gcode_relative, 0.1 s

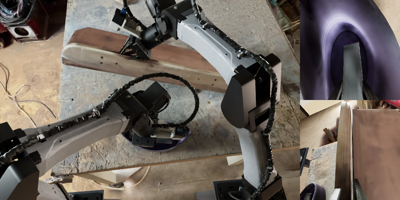R 411 80 196, -6 84 -55, 95 -11 -28, 18. L 185 5 57, -4 -24 -97, -98 21 -1, 32. Camera 5 7 705, 43 0 -90, -7 -100 -3

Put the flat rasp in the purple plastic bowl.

T1 G91 G1 X-4.6 Y2.5 Z-8.5 A-1.0 B-0.7 C0.3 S0.0
T2 G91 G1 X0.0 Y0.0 Z0.0 A-0.1 B0.1 C0.0 S0.0
